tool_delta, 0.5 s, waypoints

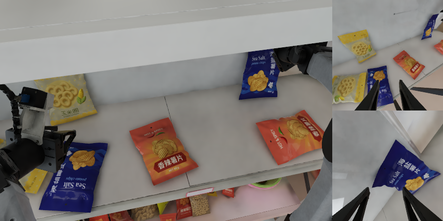R 353 450 645, -6 49 87, 57 73 -38, 69. L -220 404 278, 22 52 82, 97 -1 -25, 41. Camera 682, 0 76 64, 100 0 0

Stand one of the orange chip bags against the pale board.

R505496468497500500501 L500500500500500500499
